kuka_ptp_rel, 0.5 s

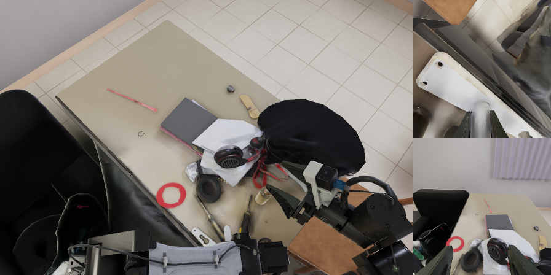R joints 30 41 38 -5 -26 -3, 217 -101 305, 55 82 -13, 83 -56 0, 62. L joints -81 112 77 -56 -1 91, 57 -31 30, 1 2 -100, -14 99 2, 20. Camera 25 44 847, 44 2 -90, 8 -100 2

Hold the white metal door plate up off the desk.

R: GRIP(62.1)
L: PTP_REL {A1 -0.09, A2 0.19, A3 -0.71, A4 0.82, A5 0.00, A6 -0.09}
L: GRIP(0.0)
